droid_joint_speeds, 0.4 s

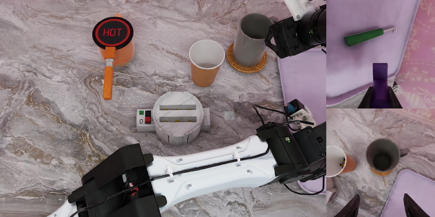R joints 7 98 83 -42 -10 -17, 432 -230 181, 50 22 -83, 42 -91 1, 64. L joints -71 145 127 -26 1 -89, 204 -321 89, 22 -68 -70, 21 -67 71, 21. Camera -5 1 723, 45 2 -89, 1 -100 -2

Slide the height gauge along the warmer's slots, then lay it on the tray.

[0.00, 0.00, 0.00, 0.00, 0.00, 0.00, 0.32, 0.01, 0.11, -0.18, 0.48, 0.01, 0.00, 1.00]
